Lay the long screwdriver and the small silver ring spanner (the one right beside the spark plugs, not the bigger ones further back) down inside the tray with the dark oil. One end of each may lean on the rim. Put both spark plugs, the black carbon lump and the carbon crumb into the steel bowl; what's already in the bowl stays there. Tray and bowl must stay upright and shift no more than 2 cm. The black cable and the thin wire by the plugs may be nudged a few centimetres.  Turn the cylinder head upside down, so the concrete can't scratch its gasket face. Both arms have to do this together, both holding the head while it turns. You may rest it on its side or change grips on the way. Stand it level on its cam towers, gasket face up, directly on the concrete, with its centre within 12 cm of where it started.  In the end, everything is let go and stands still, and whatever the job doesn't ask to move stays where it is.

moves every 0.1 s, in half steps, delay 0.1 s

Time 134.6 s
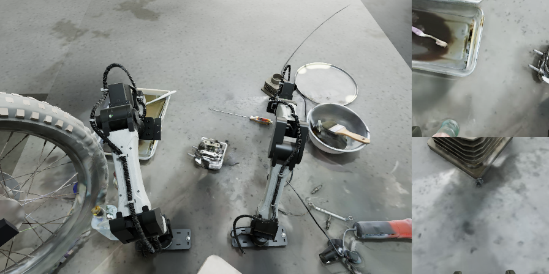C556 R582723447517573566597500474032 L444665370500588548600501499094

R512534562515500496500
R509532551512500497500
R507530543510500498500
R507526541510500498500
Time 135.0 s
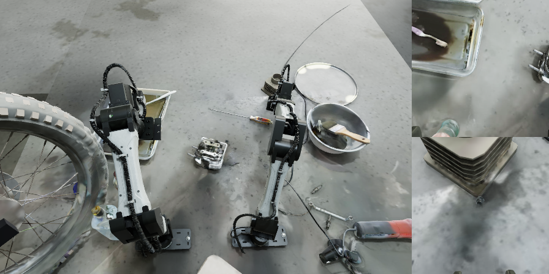C556 R583727452518571568597500474032 L444665370500588548600501499094

R508524540509500496500
R507528536509500496500
R507530536507500497500
R506534534507500497500
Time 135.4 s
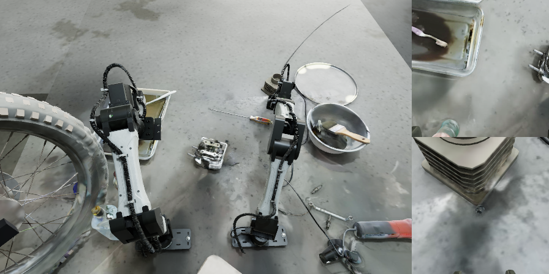C556 R584728455518571568597500474032 L444665370500588548600501499094

R505530531507500497500
R504526524506500498500
R503522523507500497500
R503520523507500497500
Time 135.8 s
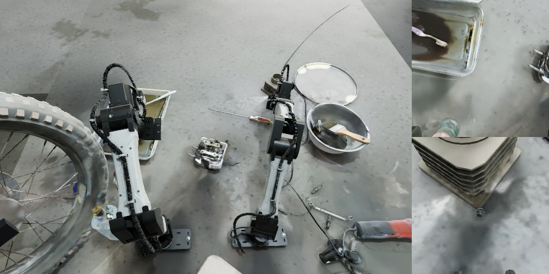C556 R584729456518571569597500474032 L444665370500588548600501499094

R502522521506500498500
R502522521506500498500
R502522521506500498500
R502524519506500498500
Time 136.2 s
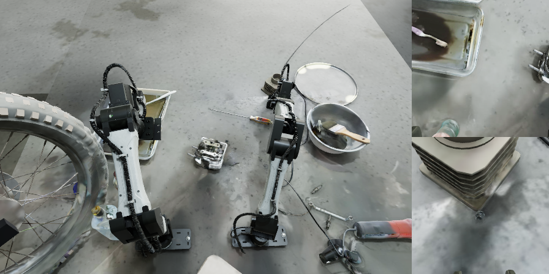C556 R584729457518570569597500474032 L444665370500588548600501499094

R501526517
R502522514
R504512514506500498500
R504510515507500497500
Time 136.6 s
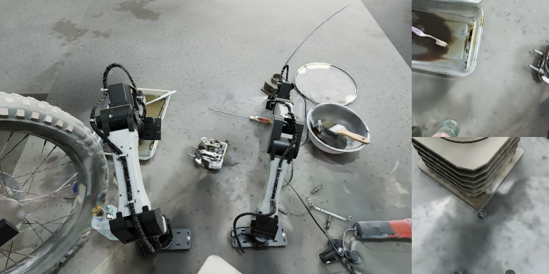C556 R584731457518571569597500475032 L444665370500588548600501499094

R504510514507500497500
R504510514507500497500
R504512514
R503514512
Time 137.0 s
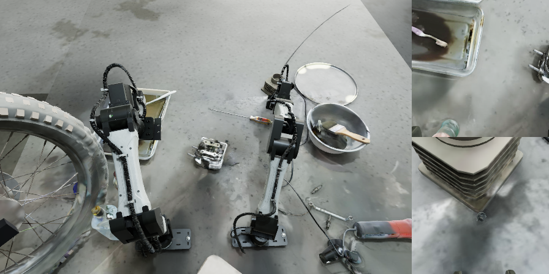C556 R584730457518570569597500475032 L444665370500588548600501499094

R503514512
R503514512
R502514510
R503514512
R507534527502502499494
R512554543499502498494
R516562558
R514566553
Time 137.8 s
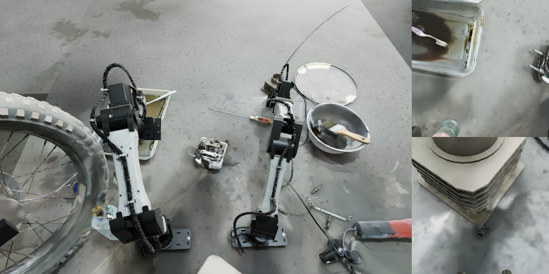C556 R586733464518568571597500475027 L444665370500588548600501499094

R509554531493502499500
R507544521495504498500
R507542517495504498500
R508542518
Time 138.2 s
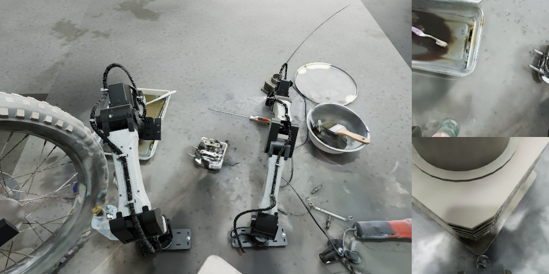C556 R587736469518568571597500475027 L444665370500588548600501499094

R508548514497504497500
R507552506497504499500
R507548506499504498500
R508544503
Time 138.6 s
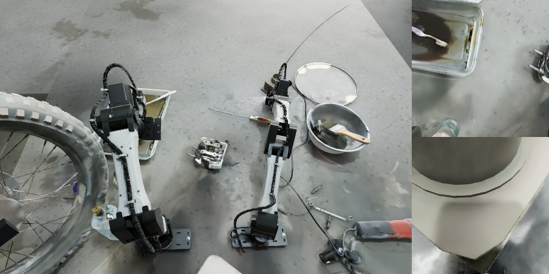C556 R587739472518568571597500475027 L444665370500588548600501499094

R508540503
R508544503
R507550501498504496500
R506558498
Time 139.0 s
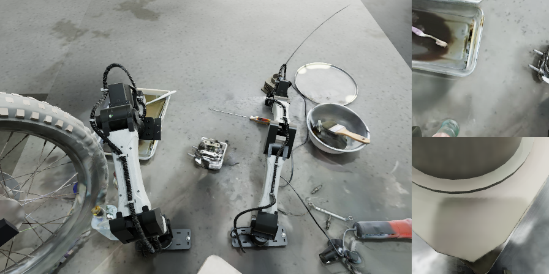C556 R587740472518568571597501475027 L444665370500588548600501499094

R505556496
R505556496
R504556494
R504556494
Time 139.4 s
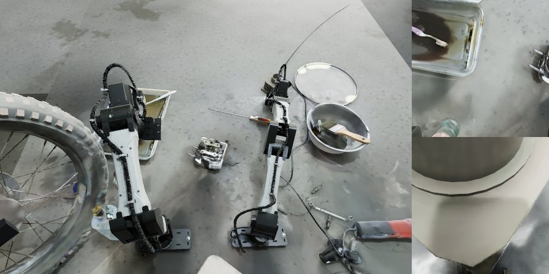C556 R587740472518567572597501475027 L444665370500588548600501499094

R504556494
R504556494
R504556494
R504556494495502498500
R504556494495502498500
R505556491493502499500
R505556491493502499500
R505556491493502499500
R505556491493502499500
R505554491493502499500
R500500500500500500500
hold
hold
hold
hold
R500500500
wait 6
R503490497503498501500
R508478492506498499500
R507492491504498500500
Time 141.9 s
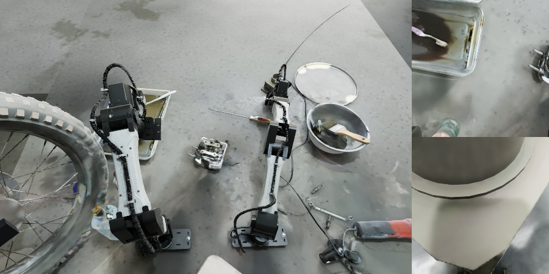C556 R587740473518566572597501475027 L444665370500588548600501499094

R507502491
R507506491498498501500
R506514489
R506518489
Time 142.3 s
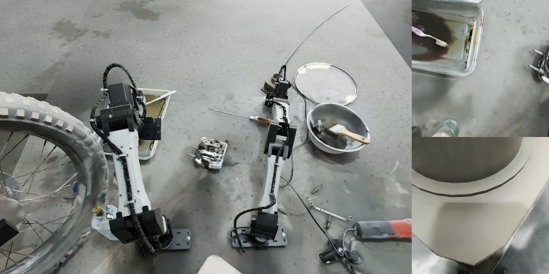C556 R587740473519565574597501475027 L444665370500588548600501499094

R503524488494498502500
R503530488494498502500
R504536485493498503500
R504540485493498503500
R504540485493498503500
R503540486493498503500
R503540486493498503500
R503540486493498503500
R504540485493498503500
R504540485493498503500
R504540485493498503500
R503540486493498503500
R503540486493498503500
R503540486493498503500
R504540485493498503500
R504540485493498503500
R504540485493498503500
R500500500500500500500
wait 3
R506490493
R509478490
R511470491
R512464493504500498500
R512464493
R510466493
R510466493
R510466493
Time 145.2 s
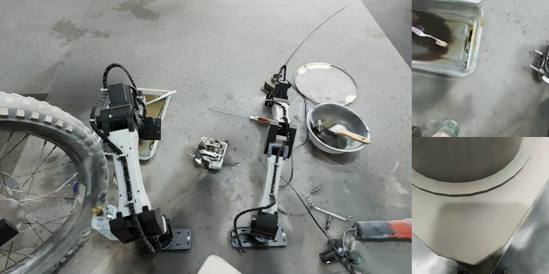C556 R587740473519565574597501475027 L444665370500588548600501499094

R510464493
R510464493
R507466495
R507466495
R507466495
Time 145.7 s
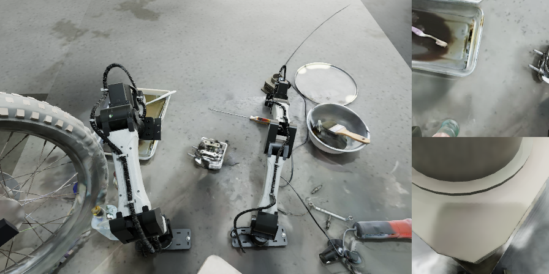C556 R587740473519564574597501475027 L444665370500588548600501499094

R507466495
R507466495
R507466495
R507466497
R506466499
R507466501
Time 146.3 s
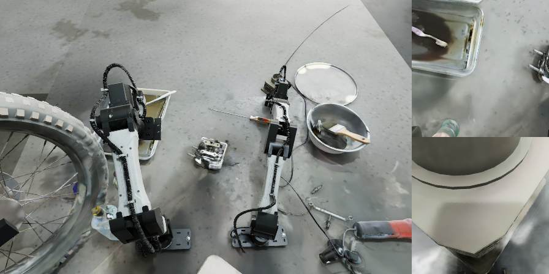C556 R587740472519565574597501475027 L444665370500588548600501499094

R507466501
R504480500502498499500
R502492499
R501502497498498501500
R498508496
R498508496
R498514496
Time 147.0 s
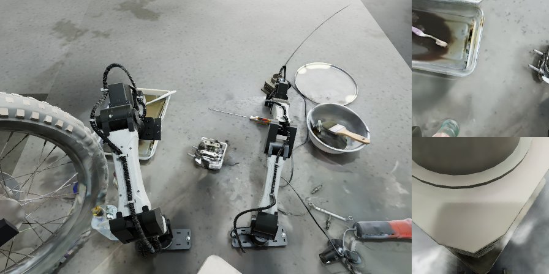C556 R587740472519565574597501475027 L444665370500588548600501499094

R496520495496498502500
R496526495494498502500
R495530493494498502500
R492536492493498503500
R492536492493498503500
R492536492493498503500
R495536493493498503487
R495536493493498503487
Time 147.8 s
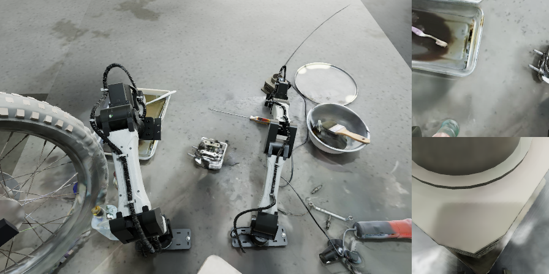C556 R587740472519565574597501475021 L444665370500588548600501499094

R495534493493498503492
R497534493492498501500
R497534493492498501500
R497534493492498501500
R497534493492498501495
R497534493492498501495
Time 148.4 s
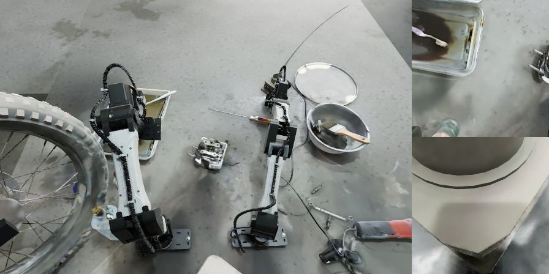C556 R586740472518565574597501476013 L444665370500588548600501499094

R497534493494500501500
R497532493494500501500
R497532493494500501500
R499534492494500501500
R499534494494500501500
R499532494494500501500
R499534492494500501500
R499532494494500501500
R499534494494500501500
R499534492494500501489
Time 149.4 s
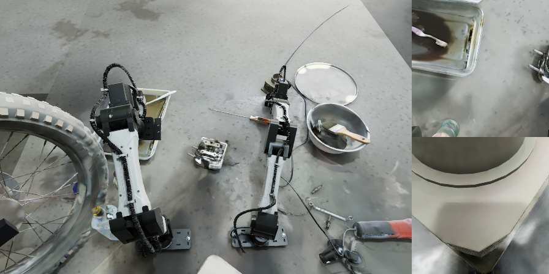C556 R586740472518565574597501476012 L444665370500588548600501499094

R499534492494500501489
R499534492494500501491
R499532494494500501492
R499534494494500501492
R499532494494500501492
R499532494494500501492
R499532494494500501492
R499532494494500501492
R499532494494500501492
R499532494494500501492
R499532494
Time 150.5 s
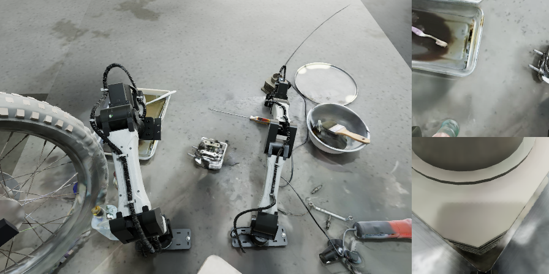C556 R586740472518565574597501476009 L444665370500588548600501499094

R499530494
R499530494
R499530494
R498530494
R499530494
R499530494
R500522496
R499508498498500501492
R500500500500500500492
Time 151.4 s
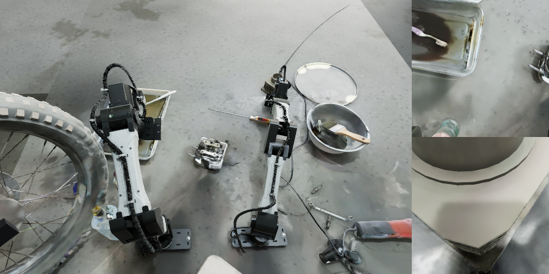C556 R586740472518566573597501476009 L444665370500588548600501499094

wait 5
R503472488
R508442477500496500492
R511400460
R516356447
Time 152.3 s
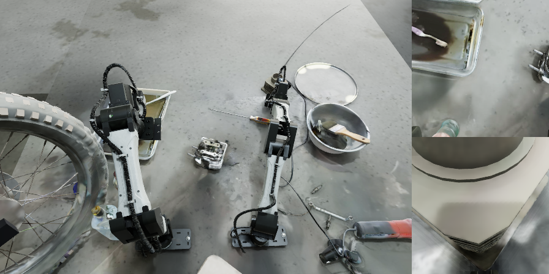C556 R586740471517566573597501476009 L444665370500588548600501499094

R518360460
R536328458508502499492
R529338481516502497492
R519354489516500497492
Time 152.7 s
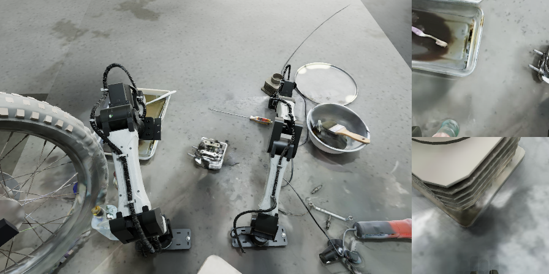C556 R589736462516573566597501476009 L444665370500588548600501499094

R532336478516504497492
R523350483516502497492
R520352491520502496492
R515356504524500494492
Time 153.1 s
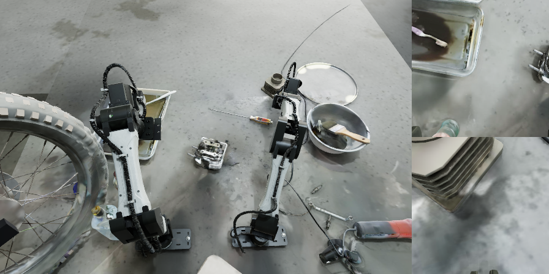C556 R592730457517576562596501473009 L444665370500588548600501499094

R528358490520504496492
R545354472512510497492
R545352478515510496492
R538348492522508495492
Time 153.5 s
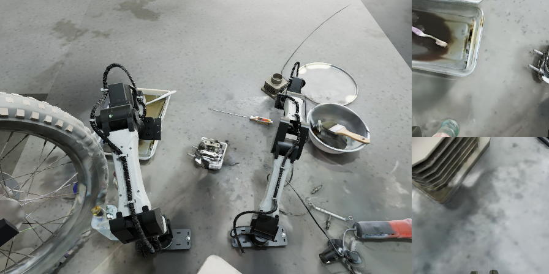C556 R596730452517580557596501470009 L444665370500588548600501499094

R521348508527504493492
R510352518529502492492
R507354521529500492492
R508354523529500492492
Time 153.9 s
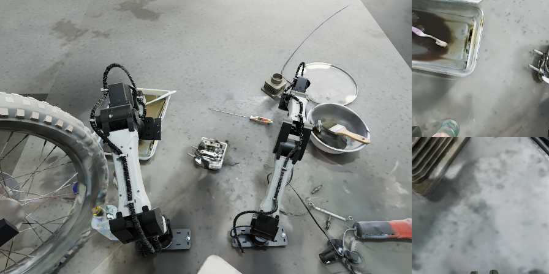C556 R597729450517581556595501469009 L444665370500588548600501499094

R508352523531500491492
R510352524531502491492
R509356522531502491492
R509356522531500491492
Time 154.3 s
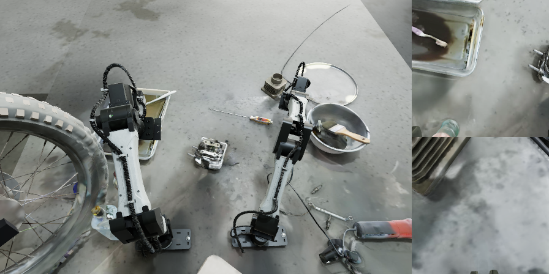C556 R597729450517581556595501469009 L444665370500588548600501499094

R509356522531500491492
R508356523531500491492
R509356522531500491492
R500500500500500500492
hold
R501496502
R502484504
R503466507507500497492
R505456511509500496492
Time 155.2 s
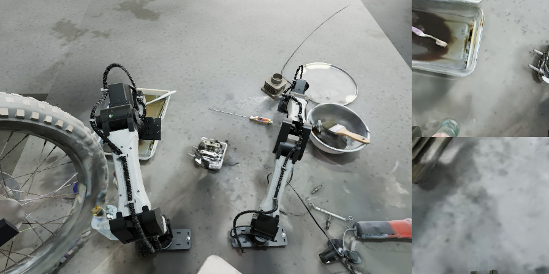C556 R597734449516584552595501469009 L444665370500588548600501499094

R505456511511500495492
R504464509509500496492
R503480507506500498492
R503484507504500498492
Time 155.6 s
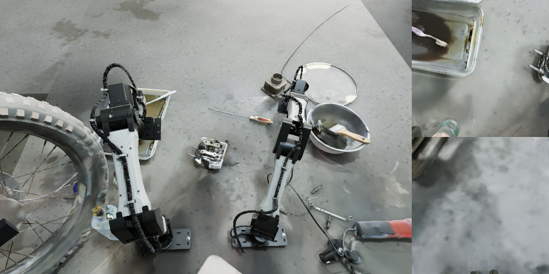C556 R597735448516584551595501469009 L444665370500588548600501499094

R503482507
R504474509507500497492
R504458515511500495492
R507452517513500494492
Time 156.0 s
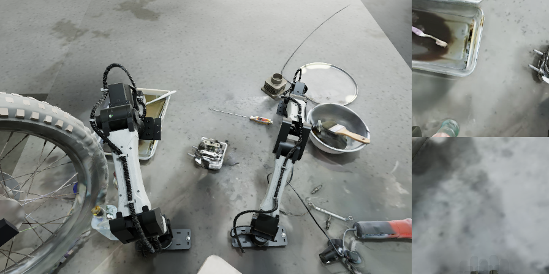C556 R596739447515586549595501469009 L444665370500588548600501499094

R507452517513500494492
R507452517513500494492
R507452517513500494492
R507452517513500494492
R507452517511500495492
R507452517511500495492
R506454515511500495492
R506454515511500495492
R506454515512500497492
R506454515511500495492
R504454515511500495492
R504454515511500495492
R506454515512500497492
R508454514511500495492
R506454515511500495492
R506454515511500495492
R500500500500500500492
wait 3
R499478498
R501458497
R501430493
R501402493
R506372498
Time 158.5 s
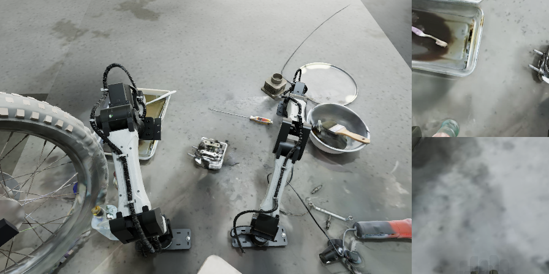C556 R596738446514587547595501469009 L444665370500588548600501499094

R506356498507500497492
R506362493507500497492
R505378487
R502408484
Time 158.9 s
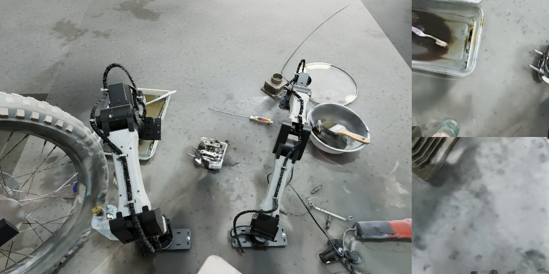C556 R596725447514587548595501470009 L444665370500588548600501499094

R503426486
R503446488
R504448489
R506446493506502499492
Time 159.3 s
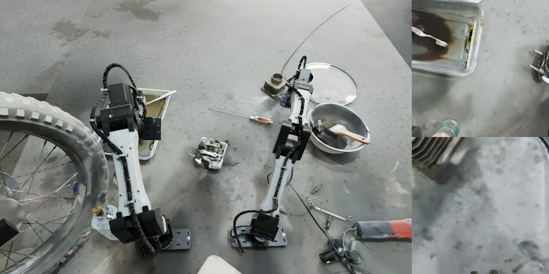C556 R596722446514587546595501470009 L444665370500588548600501499094

R507444497508502499492
R508444499508502499492
R508442499508502499492
R508442499508502499492
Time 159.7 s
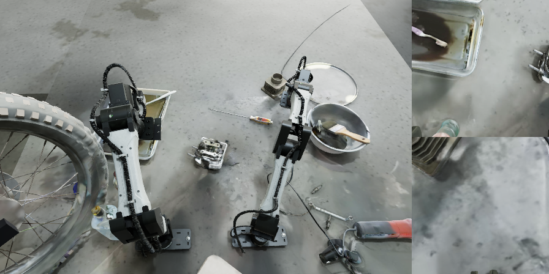C556 R595722445514588546595501470009 L444665370500588548600501499094

R508446499508502499492
R508452499508502499492
R508454499508502499492
R508454499508502499492
R508454499508502499492
R508454499508502499492
R508454499508502499492
R508454499508502499492
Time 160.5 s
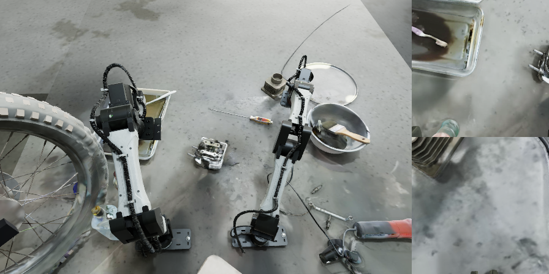C556 R596721445514587546595501470009 L444665370500588548600501499094

R504456500506500499492
R500462500
R496476502
R495492498
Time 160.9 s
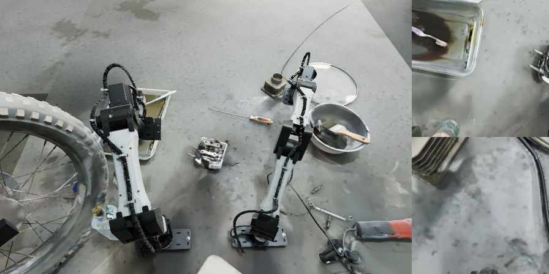C556 R597716446515586549595501469009 L444665370500588548600501499094

R494496501
R494498501
R494496501
R494498502
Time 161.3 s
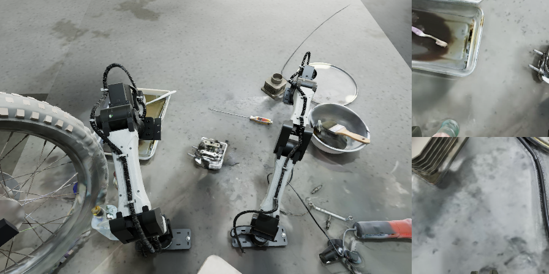C556 R597716445515586549595501469009 L444665370500588548600501499094

R494498502
R494498502
R494498502
R494498502
R494498502
R496496502
R496498502
R504476494515496496492
R511454484531492491492
R518438477545488487492
R533416495561488480492
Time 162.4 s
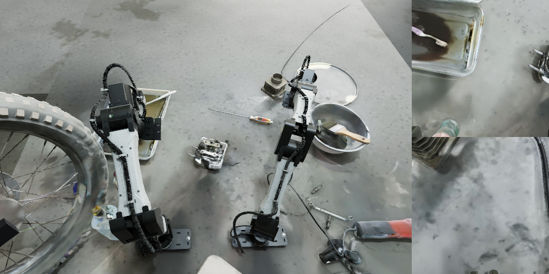C556 R596715438513585551596503471009 L444665370500588548600501499094

R539422509559490479492
R536442513547492482492
R539466516518502492492
R542486506493512503492
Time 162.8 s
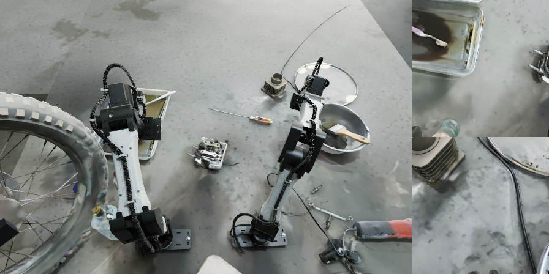C556 R602705435518572567596502472009 L444665370500588548600501499094

R553498492475520508492
R561528476461526515492
R564584442449534522492
R567622417441538525492
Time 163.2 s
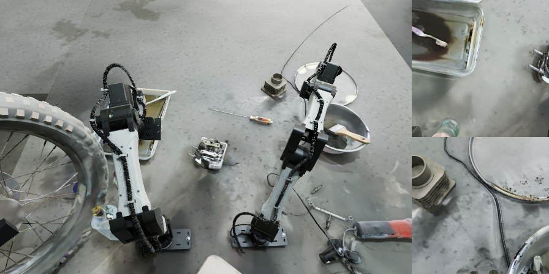C556 R610691437522571567595501467009 L444665370500588548600501499094

R542622425450530521492
R535602439460526517492
R537586440465526515492
R549580437469528513492
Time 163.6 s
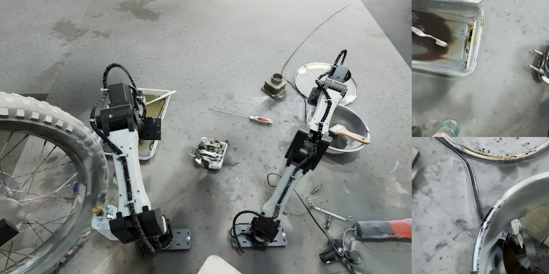C556 R617698427523584550589503455009 L444665370500588548600501499094

R564586422467532514492
R554584433471528513492
R550582435471528513492
R546580435471526513492
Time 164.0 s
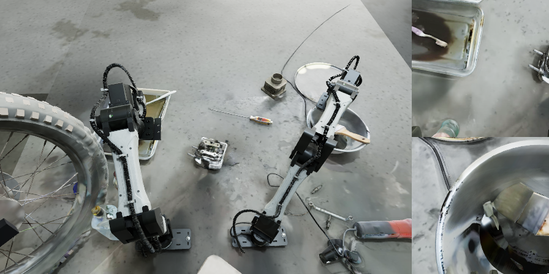C556 R626701417524588540583503444009 L444665370500588548600501499094

R553578431471528513492
R563586429475528508492
R568596431480526504492
R547622453482518503492
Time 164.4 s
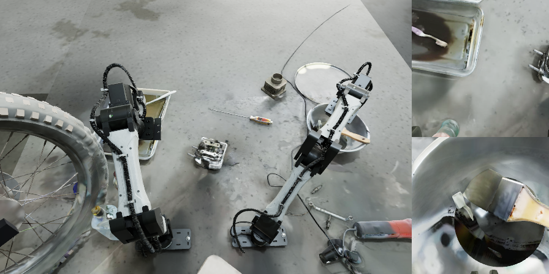C556 R634706407525592531576501435009 L444665370500588548600501499094

R531620482489510500492
R523590508499506492492
R522580515502504490492
R517578514501504491492
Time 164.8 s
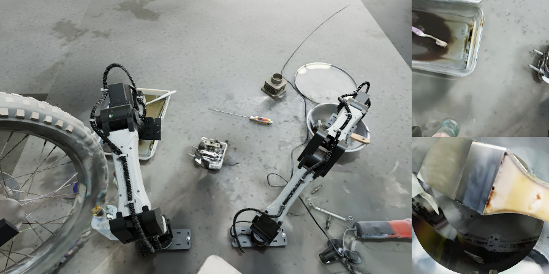C556 R637724403521595524574501432009 L444665370500588548600501499094

R516572511501504491492
R513570510499502492492
R509572505496504495492
R505568502494504496492
